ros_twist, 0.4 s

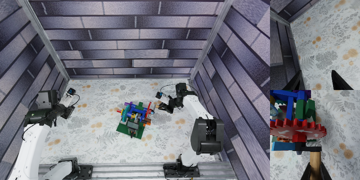R 343 -214 156, 23 60 -76, 93 -36 0, 17. L 285 335 272, 67 7 -74, -35 -85 -40, 56. Camera -115 -36 903, 63 -1 -78, -2 -100 0

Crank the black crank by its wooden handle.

right_twist: {linear: {x: -0.022, y: 0.007, z: 0.011}, angular: {x: -0.01, y: -0.01, z: -0.01}}
right_gripper: {position: 0.000}
left_twist: {linear: {x: 0.000, y: 0.000, z: 0.000}, angular: {x: 0.00, y: 0.00, z: 0.00}}
left_gripper: {position: 0.055}
